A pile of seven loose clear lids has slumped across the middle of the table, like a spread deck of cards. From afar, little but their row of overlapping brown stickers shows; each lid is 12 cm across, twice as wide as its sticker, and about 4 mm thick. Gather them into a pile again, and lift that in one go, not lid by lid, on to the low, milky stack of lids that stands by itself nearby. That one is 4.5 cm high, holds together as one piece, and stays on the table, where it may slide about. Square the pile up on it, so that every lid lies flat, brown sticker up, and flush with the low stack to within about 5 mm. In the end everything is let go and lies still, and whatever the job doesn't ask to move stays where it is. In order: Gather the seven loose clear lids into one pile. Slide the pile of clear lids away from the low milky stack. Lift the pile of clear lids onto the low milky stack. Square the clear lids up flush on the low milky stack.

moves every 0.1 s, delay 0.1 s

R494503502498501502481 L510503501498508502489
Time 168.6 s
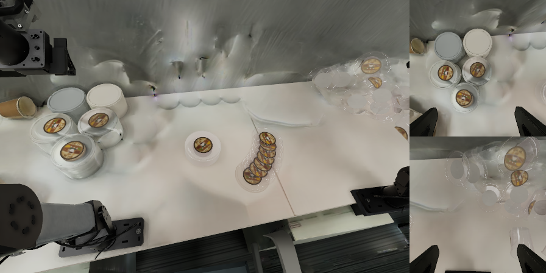C555 R661577371493588547599500516092 L425573336492586551599501513092

R488506503497502504481 L519507502497515504489
R477512506494505507491 L535513500495528508495
R468516507492506509500 L546517498493537511500
R463521507489509509500 L555518493494544513500
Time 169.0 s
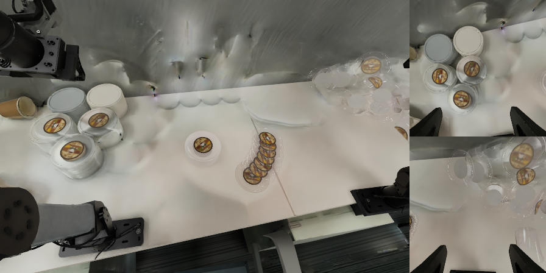C555 R655579372489590543599505514074 L435577337500588547599506489082

R462523506488512508500 L558518488496547514500
R457526505487514507500 L565522483497553515500
R455529505486516506500 L570523482499557516500
R451533506485517506500 L576526482500561517500
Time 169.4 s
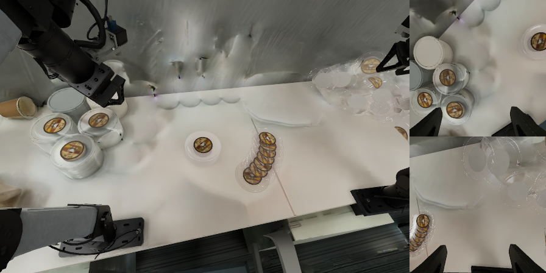C555 R640588373485594530599514505074 L458586334512592536575515436082

R449535506484518506500 L579529481500564517500
R448537505484519505500 L580533481500565517500
R447537504485519505500 L581539482500566518500
R446535503486519506500 L578540481500565517500
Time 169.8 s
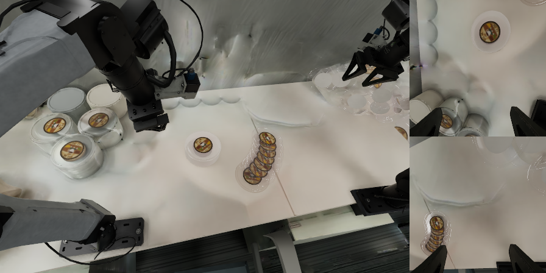C555 R623601374485598514598516488074 L488597328518596523510522403082

R446533502487519506500 L575539481501564516500
R446532500487518505500 L573537477502564515500
R445531499487518503500 L575533475503565512500
R445530498488517501500 L576528470503565509500
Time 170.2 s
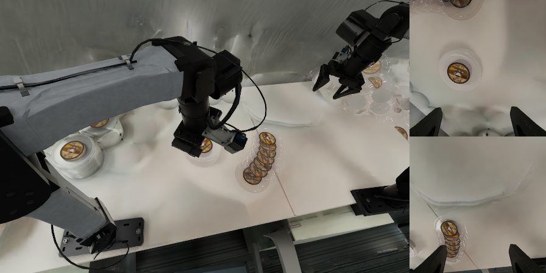C555 R609613374486599502595514473074 L510611320511599509449514415082

R444529497489517499500 L575528465503565507500
R449530495491516498500 L567531464503561506500
R454531495491515497500 L561532466502556505500
R461533495493513497500 L550533472502548504500
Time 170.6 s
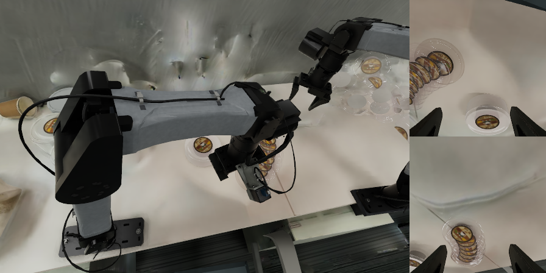C555 R592627371491599489590503457074 L536626305502600503404503472082

R465535497495512497500 L544533476502542502500
R472535497497510498500 L534532481501533501500
R477535499498508499500 L528531485501526501500
R485531499499505499500 L520528492501517499500
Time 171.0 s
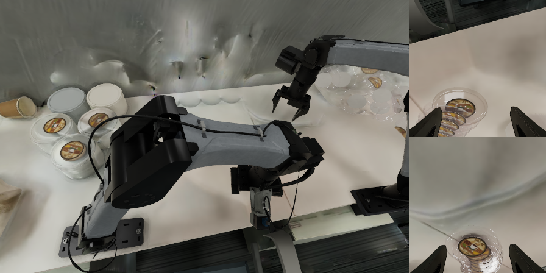C555 R583639370493599485586498448074 L546640298498600502400498509082

R492531497498503499500 L514525497501510498500
R497529496 L507521499501505499500
R498526495 L499523497500503502500
R498522495 L498523497
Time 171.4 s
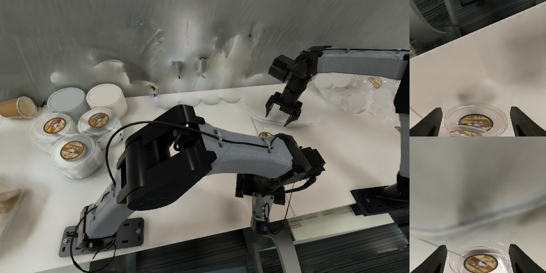C555 R581646370493599485584498446074 L550645298502600504401502516082

R498520496 L498521497
R498518496 L499518497
R498518496 L499516496
R498514496 L498513496
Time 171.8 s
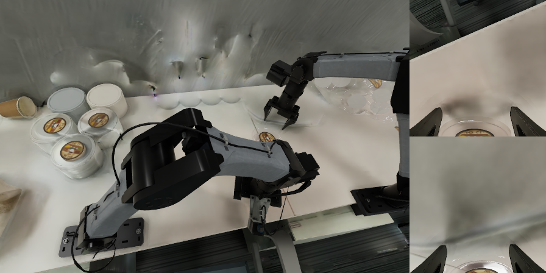C555 R581651370492599485584498446074 L550650298501600504401501517082

R499512495 L498511496
R500512495 L498511496
R500512495 L498511496
R500512495 L498511496
R500512495 L498511496
R500512495 L498511496
R500512495 L498511496
R500506494 L498508496
R500502494 L498506496
R500498494 L498504496
R499497495 L499504496
R498498493 L501503499
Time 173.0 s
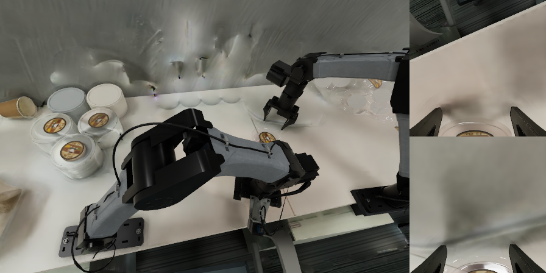C555 R581651370492599485584498446074 L550650298501600504401501517082

R497498490 L503503501
R497498490499499499500 L505503501
R497498488499498499500 L507503503
R496498486 L509502505
